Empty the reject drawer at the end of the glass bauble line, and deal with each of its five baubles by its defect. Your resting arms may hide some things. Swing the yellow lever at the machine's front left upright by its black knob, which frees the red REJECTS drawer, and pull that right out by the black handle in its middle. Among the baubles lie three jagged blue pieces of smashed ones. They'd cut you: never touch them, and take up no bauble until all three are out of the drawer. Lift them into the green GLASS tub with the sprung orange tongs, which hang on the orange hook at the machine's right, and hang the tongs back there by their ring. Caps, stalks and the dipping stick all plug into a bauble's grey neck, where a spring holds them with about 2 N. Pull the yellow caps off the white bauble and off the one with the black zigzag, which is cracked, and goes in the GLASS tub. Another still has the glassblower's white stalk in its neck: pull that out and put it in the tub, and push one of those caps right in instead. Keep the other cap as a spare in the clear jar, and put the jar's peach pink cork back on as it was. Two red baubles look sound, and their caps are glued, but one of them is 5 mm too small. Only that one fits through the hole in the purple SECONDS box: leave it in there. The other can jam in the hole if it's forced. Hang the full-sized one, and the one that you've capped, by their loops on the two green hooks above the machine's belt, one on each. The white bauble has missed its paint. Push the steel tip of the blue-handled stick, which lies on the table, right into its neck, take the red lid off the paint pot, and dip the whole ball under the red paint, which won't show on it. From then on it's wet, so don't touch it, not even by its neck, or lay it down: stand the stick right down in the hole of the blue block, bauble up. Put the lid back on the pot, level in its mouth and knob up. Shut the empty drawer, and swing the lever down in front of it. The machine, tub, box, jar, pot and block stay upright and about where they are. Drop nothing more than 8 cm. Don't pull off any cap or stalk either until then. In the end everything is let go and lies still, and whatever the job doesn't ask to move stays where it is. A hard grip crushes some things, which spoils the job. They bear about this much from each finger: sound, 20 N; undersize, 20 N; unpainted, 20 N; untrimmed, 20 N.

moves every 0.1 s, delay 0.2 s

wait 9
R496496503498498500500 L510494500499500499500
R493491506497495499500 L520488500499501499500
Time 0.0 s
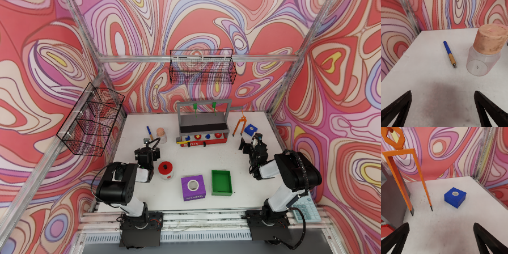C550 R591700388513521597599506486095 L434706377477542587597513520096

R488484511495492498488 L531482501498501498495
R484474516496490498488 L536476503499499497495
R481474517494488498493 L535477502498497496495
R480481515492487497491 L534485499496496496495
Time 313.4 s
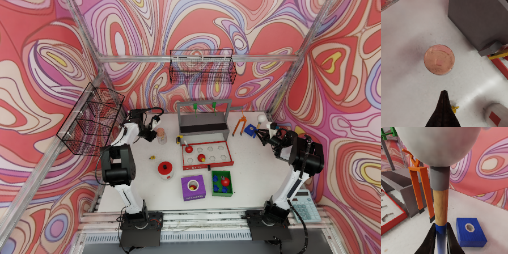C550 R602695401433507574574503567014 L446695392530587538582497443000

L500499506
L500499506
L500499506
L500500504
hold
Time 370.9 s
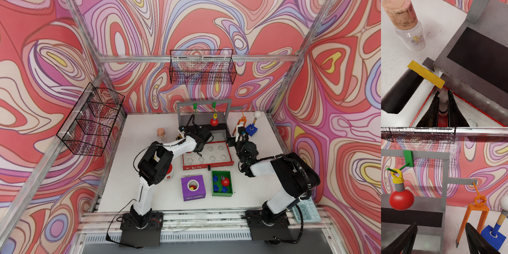C550 R560677391485494599599496515071 L492702387463569563580489559013

L507477489
L510473483
L512474479
L512476477
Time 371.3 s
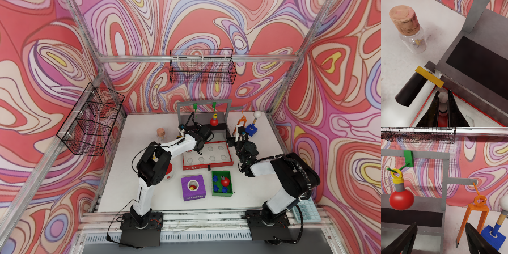C550 R560677391485494599599496515071 L492696386463568563580488559013

L506487483
L501495489
L498502493
L500503495
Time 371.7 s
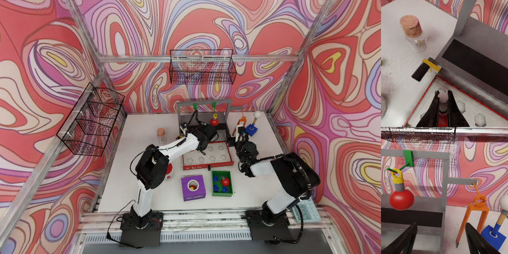C550 R560677391485494599599496515071 L496689382464568564580487558013

L501503497
L502503498
L502503498
L502503498
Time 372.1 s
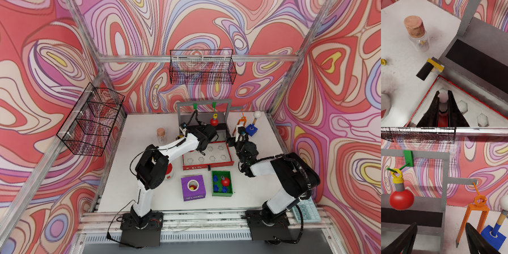C550 R560677391485494599599496515071 L495689381463568563580488559013

L501503499
L500503500
L500503500
L500503500
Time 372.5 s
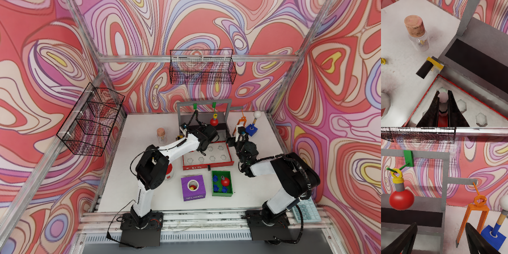C550 R560677391485494599599496515071 L495689381463568563579488559013

L500503500
L500503500
L500503500
R500501489499497501500 L505501498499504500500
R500503478497495503500 L511499496499508500500
R497504464495491506500 L519496493499513499500
R494500457494487509500 L524493490498518498500
R492499461494487509500 L524489491498518497500
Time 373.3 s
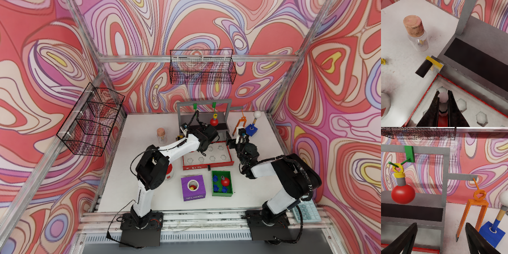C550 R561679386482497598598498518071 L497689380465568564582489556013

R488505461492485510500 L528484491498521495500
R483512460489483510500 L532483490498523494500
R486514469490486507500 L526489490498520495500
R484514469489484508500 L530489489498522495500
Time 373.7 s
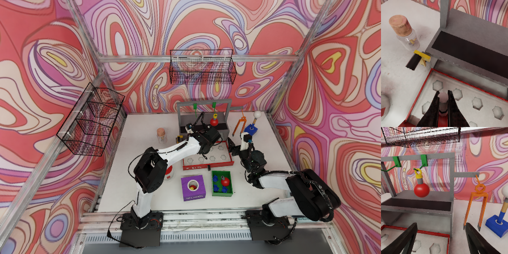C550 R559678374470499595595509530071 L504686377476569569590490542013

R481516468487483509500 L534488489498524495500
R477518462486480511500 L539485487497527494500
R474516462486479512500 L542482486498530493500
R473519466485479512500 L542482485498531493500
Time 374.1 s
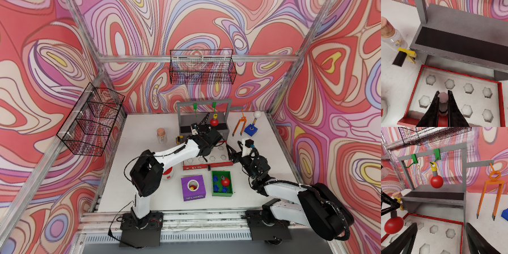C550 R555679365458502591589519541071 L510684374488570570596490526013

R473518470485480511500 L540483486498529494500
R479514477488484509500 L534485489498524494500
R481510482490486508500 L531486489499521494500
R483507486492488507500 L529483491499519493500
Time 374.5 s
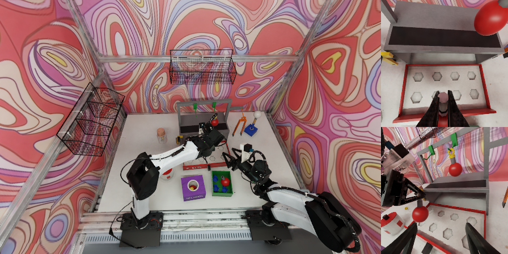C550 R547684355440508579576536554071 L520682370508573568599488501013

R483507488493489506500 L528481492500518492500
R484504490495490506500 L527479493501516492500
R487500492497492506500 L525477495502514491500
R489497494498493506500 L524476495502513491500
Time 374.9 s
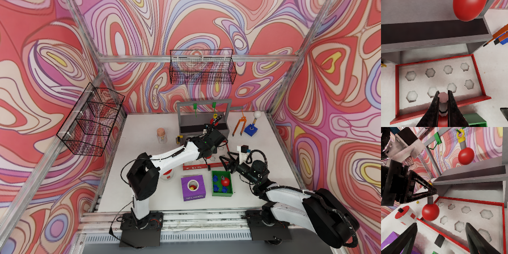C550 R543687353433511573570543557071 L524682368515575564599489490013

R489495496499494505500 L523476496502512491500
R489495497500494505500 L522475496502512491500
R488494498500494505500 L522475496502512491500
R491491499501495504500 L519477496502510491500
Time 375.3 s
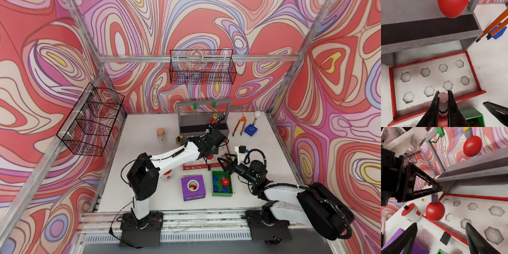C550 R540689352429512569565549559071 L527682367520575562598488482013

R493487500503496504500 L517478497502508491500
R495485500504497504500 L515479498502507491500
R496487501503498503500 L514479499502506491500
R497489501503498502500 L514478499503505491500
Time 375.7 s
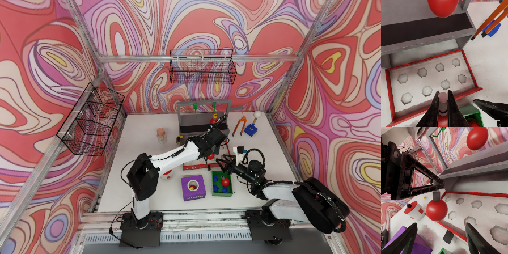C550 R538689351426512566562551560071 L529681366524576561597488478013

R497490501503498502500 L513478500503505491500
R498491501502499502500 L512480500503504492500
R499494500 L509485500502503494500
R500496500 L505492500501502497500
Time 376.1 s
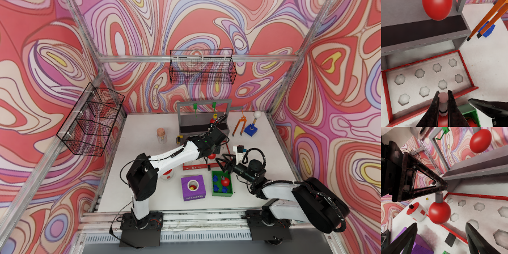C550 R537688351425510565560551561071 L531678366529574561595483474013

R500497500 L502500500
R500497500 L500503499
L499503500
L499503500
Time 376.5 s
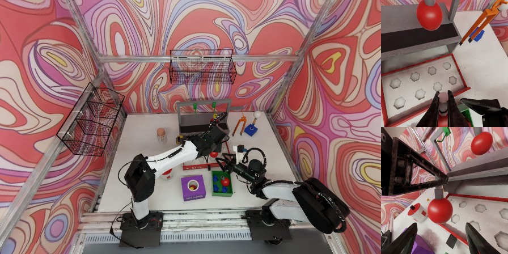C550 R537687351425509566560551562071 L533675366533572561594480472013

L499503500
L499503500
L499503500
L499503500
L499503500
L499503500
L499503500
R494502504 L499503500
R488502508 L499503500
R489503508 L499503500
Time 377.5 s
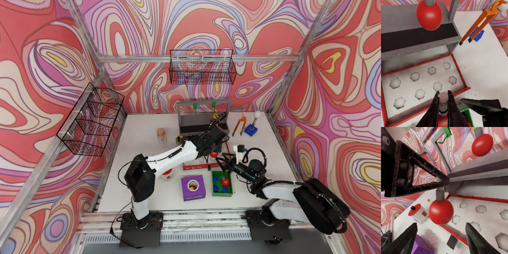C550 R536686351424508565559551562071 L533675366533572561594480472013

R491503510 L499503500
R493501510 L499503500
R492501511 L499503500
R494501509 L499503500
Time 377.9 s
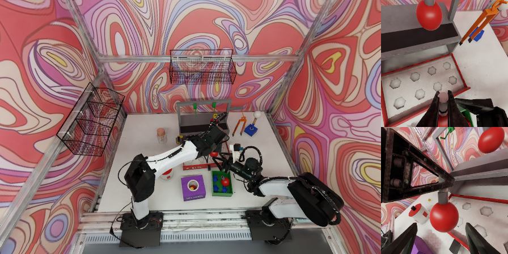C550 R532687353423509564558552563071 L533675366533572561594480472013

R495501509 L499503500
R496502508 L499503500
R495502509 L499502500
R495503508 L499502500
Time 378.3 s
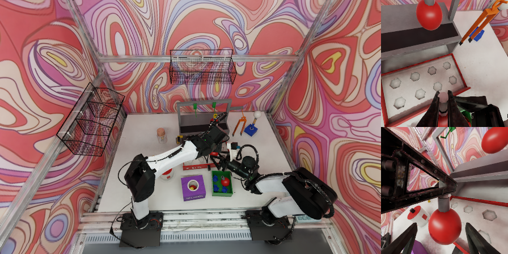C550 R529687355424509564558551563071 L533675366533572561594480472013

R497502506 L499502500
R500503504 L500502500
R502503503
R502503503
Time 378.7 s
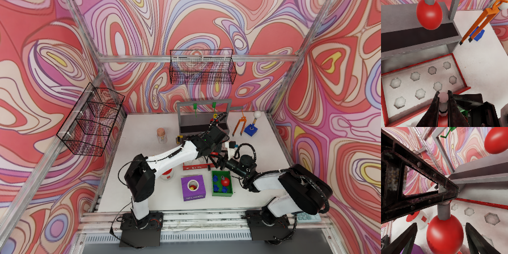C550 R528687357424508564558551563071 L533675366533572561594480472013

R502504502
R502504502
R501504502 L500502500
R501502501
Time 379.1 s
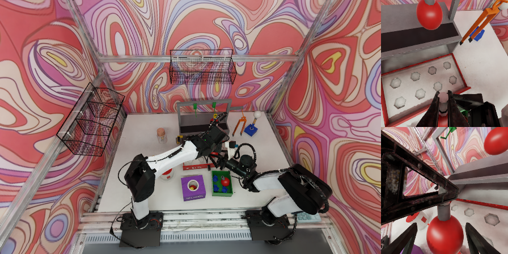C550 R528687357424508565559551563071 L533675366533572561594480472013

hold
hold
hold
R500501500500500500495
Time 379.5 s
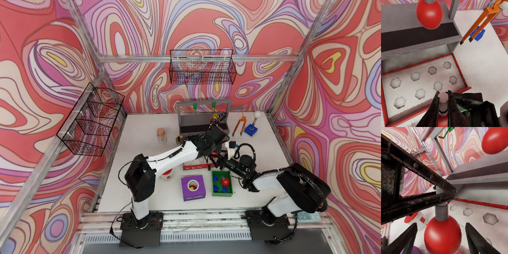C550 R528687357425508565559551562071 L533675366533572561594481472013

R500501500500500500495
R500501499500500500495
R500501499500500499495
R500502499500500499495
R500502499500499499495
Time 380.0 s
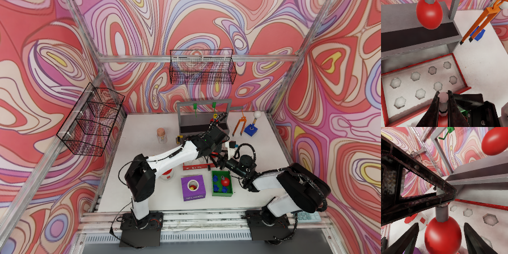C550 R528687357425508565559551562064 L533675366533572561594481472013

R500502499499499499495
R500502499499499499495
R500502499499500500495
R500501500500500500495
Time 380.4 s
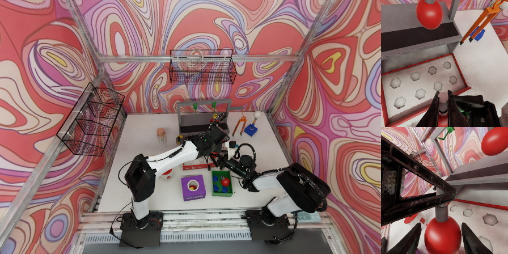C550 R528687358425508566560551562058 L533675366533572561594481472013

R500501500500500500495
R500501499500499500495
R500501499500499500495
R500501500500500500495
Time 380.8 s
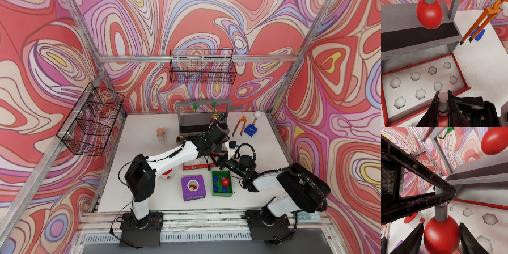C550 R528687357425508565560551562051 L533675366533572561594481472013

hold
hold
R501500500500500500508
hold
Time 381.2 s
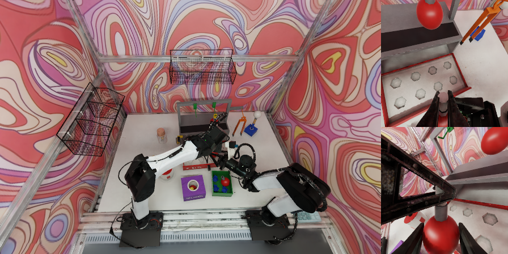C550 R528687358425508565560551562049 L533675366533572561594481472013

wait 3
L500496503
L501492506
L501487509
L502482511
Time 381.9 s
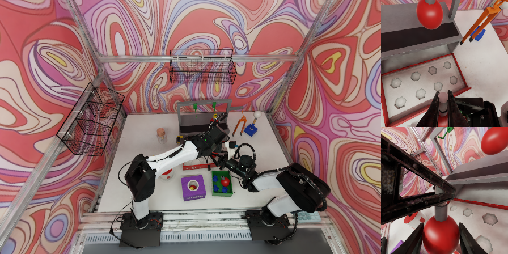C550 R528687357425508565560551562049 L533676366532572561594481473013

L503475514
L503469518502500497500
R499502499 L502471517503500496500
L501479511502501497500
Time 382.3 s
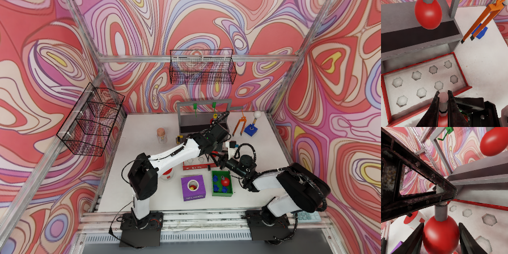C550 R528687358425508566560551562049 L533673368530574560595483473013

L499492504
L499495503
L499494503
L500493504
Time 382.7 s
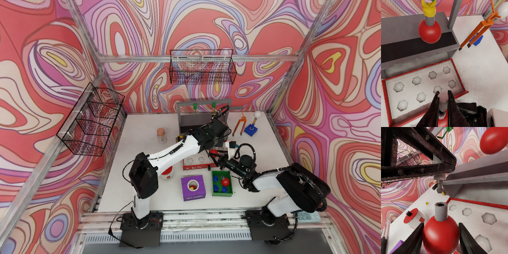C550 R528688358425509566560551562049 L534669370532572561594481473013

L500494504
L500496503
hold
hold
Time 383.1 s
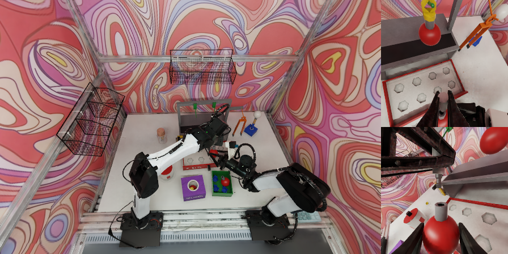C550 R528688358425509566560551562049 L534668371533572561594481472013

hold
hold
hold
hold
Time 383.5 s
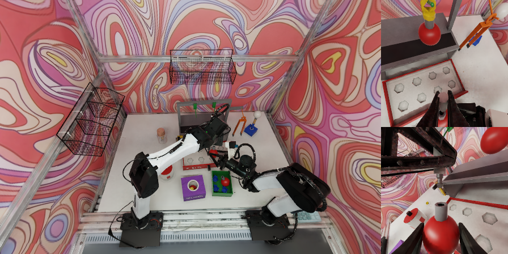C550 R528688357425509565560551562049 L534668371533572561594481472013

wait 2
R511499500
R523499500
R536499500 L501503493500501500500
R544497499 L502506486500502501500
R542497496 L503510480500504502500
R539500493501496499500 L503514470501506503500
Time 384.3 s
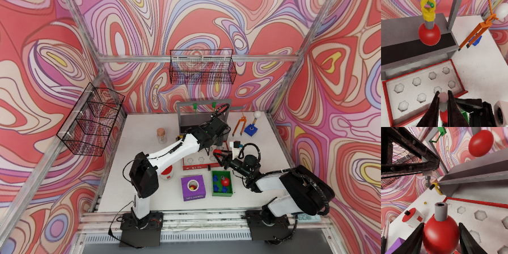C550 R536688359426509567561552560049 L534668371533573560594481472013

R537502491500495499500 L506512460502508503500
R537503491500494498500 L507508456504509502500
R529502490500494499500 L507503458505509502500
R521502490500493499500 L506504460506508502500
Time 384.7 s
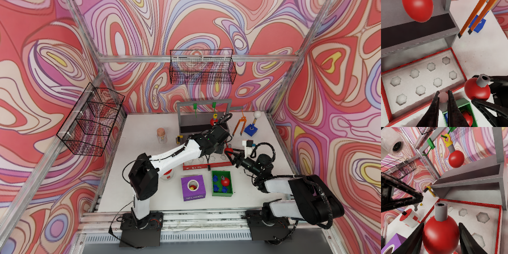C550 R553686360429507570562552558049 L535678360532577555593486465013

R515504489499493499500 L505506462505507502500
R508503490500494499500 L501503473505504501500
R504502492500496499500 L501503474505504501500
R499501494501497499500 L501504471505505501500
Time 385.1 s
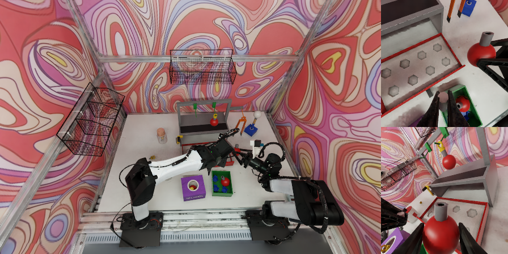C550 R560687359427508568560553560049 L538683347534578552589491455013

R500501495 L502507463505507502500
R500501496 L502503471504505501500
R501501497 L501505473504504501500
R501501497 L501508473504504501500
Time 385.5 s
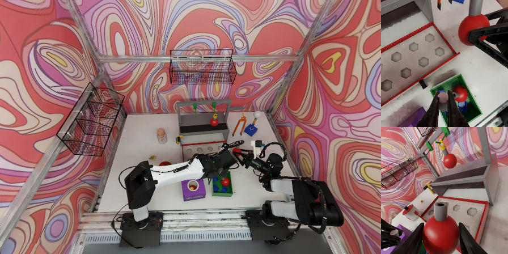C550 R560687358425507566559552561049 L540688337535579550585495448013

L499513470504505502500
L500519473503504501500
L499521483503502499500
L498516493503499498500
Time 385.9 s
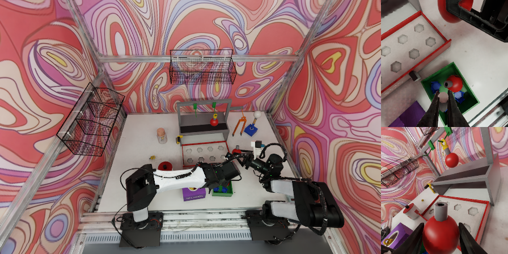C550 R560687357425507565559552562049 L541693329536580549582498443013

L498516497503498498500
L500515498503498498500
L499519498503498499500
L497520498
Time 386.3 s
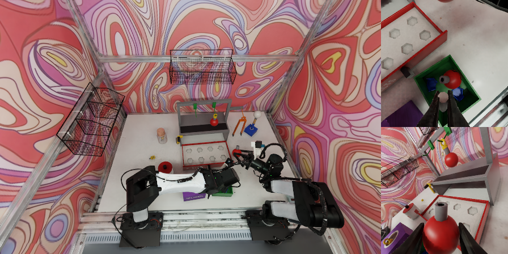C550 R560687357425508565559552562049 L542698327537579549581498441013

L497518498
L497514498
L497513498
L497513497
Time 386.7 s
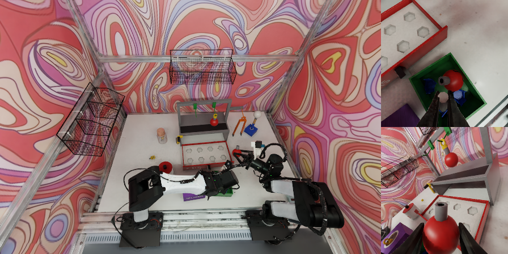C550 R560687357425508565559552562049 L542703327537579549581498441013

L496515497
L496514497
L495512497
L495508497
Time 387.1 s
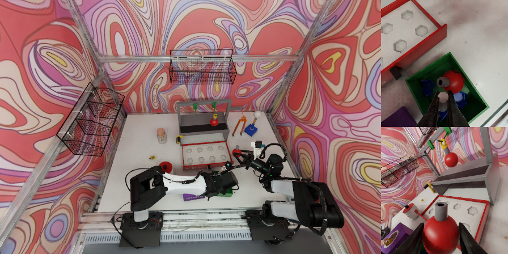C550 R560687357425508565559552562049 L542705327538578549581498441013

L495506497
L494506497
L494506497
L495505497
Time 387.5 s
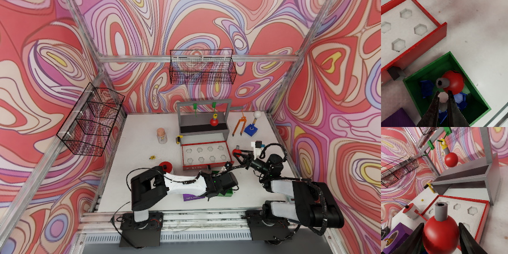C550 R560687357425508565559552562049 L542706327538578550581498442013

L497502499
hold
hold
hold
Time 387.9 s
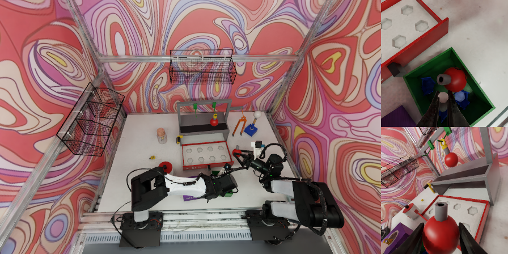C550 R560687357425508565559552562049 L541708326536578551582499443013

hold
hold
L500499500499501500514
L500500500499501500512
